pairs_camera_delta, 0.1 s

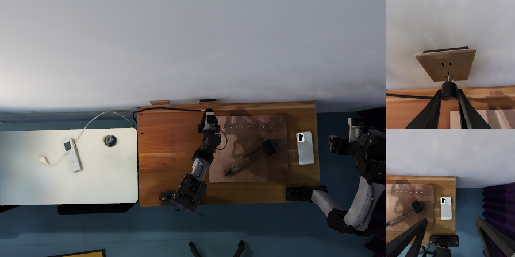R 593 33 1139, 0 -41 91, 100 -4 -1, 92. L 74 -73 1354, 2 -93 38, 100 2 0, 31. Camera 1450, 0 -5 -100

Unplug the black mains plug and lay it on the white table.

R: position x=+0 y=+0 z=+0 | L: position x=-3 y=+17 z=+1 rotation rx=+0.5 ry=+0.0 rz=-1.5 grip=-31
